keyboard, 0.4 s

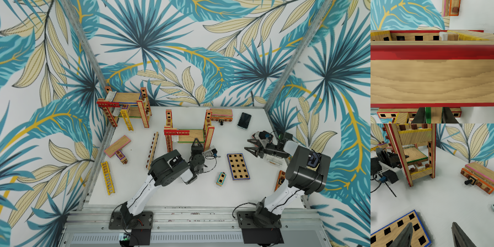R 371 778 472, -81 35 46, 49 -1 87, 53. L 79 809 512, -1 0 100, 0 100 0, 16. Camera 896, 1 78 62, 100 -2 0

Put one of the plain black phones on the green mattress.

L> d2 r11 w2 i1 l1 z22
